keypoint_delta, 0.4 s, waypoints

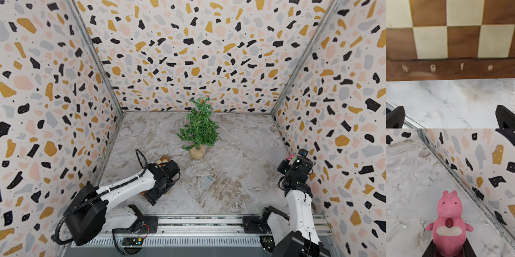R 517 727 380, 45 55 70, 83 1 -55, 27. L -133 828 262, -7 100 5, 66 1 75, 92. Camera 873, 3 77 64, 100 -4 0

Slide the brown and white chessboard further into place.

R462504469419506508423505547 L479522517499498504487498516
